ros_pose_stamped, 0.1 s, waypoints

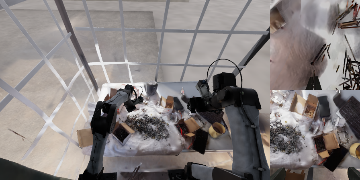R 270 -287 310, 44 2 -90, 3 -100 0, 92. L 444 48 14, 9 -25 -96, -92 -39 2, 3. Camera -44 48 813, 66 -3 -75, -4 -100 0
right_pose: {position: {x: 0.2703, y: -0.2871, z: 0.3096}, orientation: {x: -0.974, y: -0.013, z: -0.225, w: 0.005}}
right_gripper: {position: 0.0922}
left_pose: {position: {x: 0.4443, y: 0.0476, z: 0.0137}, orientation: {x: 0.827, y: -0.547, z: 0.105, w: 0.081}}
left_gripper: {position: 0.0031}

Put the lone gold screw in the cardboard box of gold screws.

right_pose: {position: {x: 0.2704, y: -0.2871, z: 0.3098}, orientation: {x: -0.974, y: -0.013, z: -0.225, w: 0.005}}
left_pose: {position: {x: 0.4507, y: 0.0457, z: 0.0448}, orientation: {x: 0.829, y: -0.538, z: 0.138, w: 0.073}}
left_gripper: {position: 0.0000}
